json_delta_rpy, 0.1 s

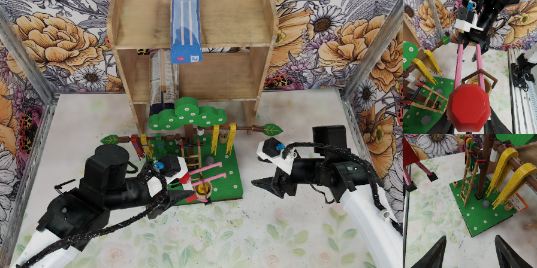R 309 -144 239, 29 78 -56, 94 -34 1, 67. L 242 36 315, 27 -88 -40, -96 -28 -2, 34. Camera -8 14 926, 53 -2 -85, -2 -100 1

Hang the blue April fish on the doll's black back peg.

{"left": {"position": {"x": 0.8, "y": 0.1, "z": 0.4}, "rotation": {"roll": -0.1, "pitch": -0.3, "yaw": 0.1}, "grip": 0.25}}
